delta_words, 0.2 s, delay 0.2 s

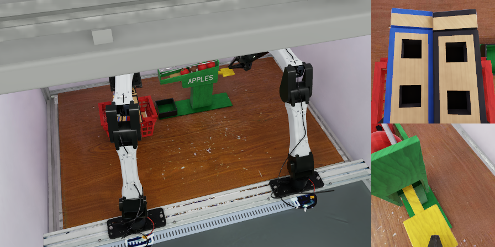R 208 961 1206, -69 71 17, 25 1 97, 0. L -222 931 1032, -15 89 42, 97 4 26, 69. Camera 1164, 1 74 67, 100 -1 0

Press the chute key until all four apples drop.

R right 0 L right 1 up 31 away 13 tipaway 7 tipleft 1 close 10
